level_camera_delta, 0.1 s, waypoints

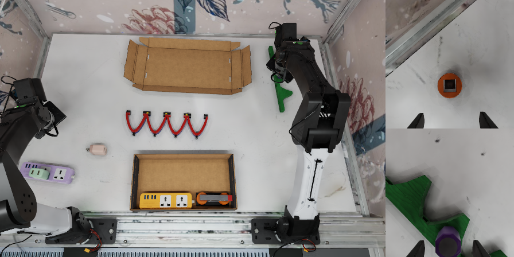R 351 795 559, 32 88 36, 73 1 -68, 49. L -451 778 342, -38 87 32, 65 1 76, 55. Camera 847, 2 92 38, 100 -2 0

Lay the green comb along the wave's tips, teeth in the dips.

R501506500498499500501 L500500500501499500501
